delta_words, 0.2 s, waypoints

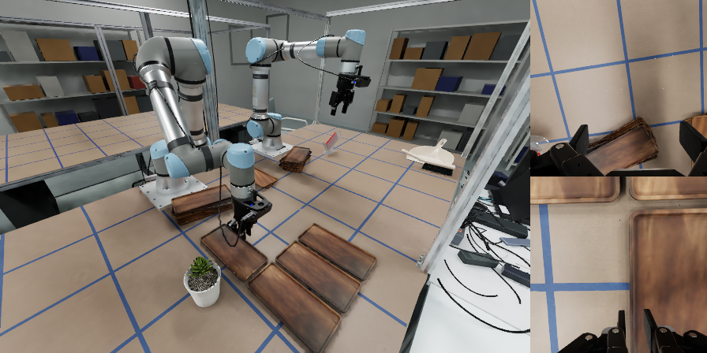R -68 545 544, 0 100 0, -70 0 -72, 22. L 343 238 1003, -7 100 1, -77 -5 -63, 87. Camera 592, 0 50 87, 100 0 0

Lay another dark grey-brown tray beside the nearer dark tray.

R left 8 up 9 away 2 cw 4 open 1 L right 0 open 1
